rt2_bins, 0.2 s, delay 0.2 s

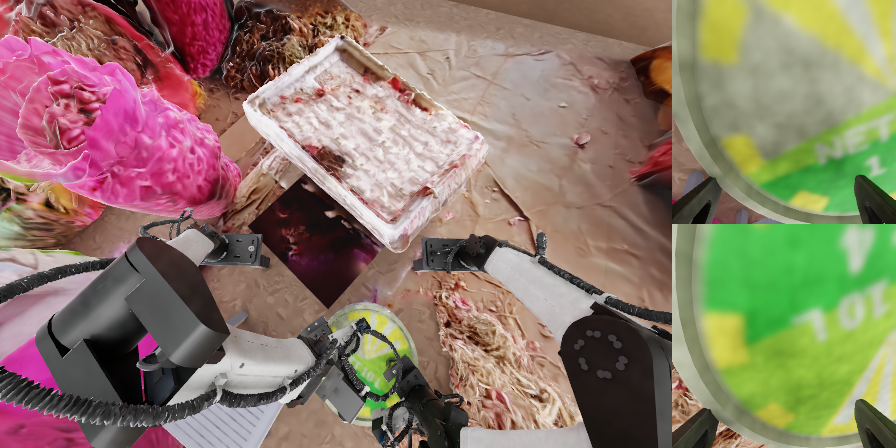R -298 -157 276, 6 15 -99, 80 59 14, 94. L -237 21 275, -13 -11 -99, -80 -57 17, 94. Camera -82 1 896, 27 2 -96, 3 -100 -2

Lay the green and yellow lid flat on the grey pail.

0 138 126 119 131 123 127 1 129 122 123 123 129 128 0
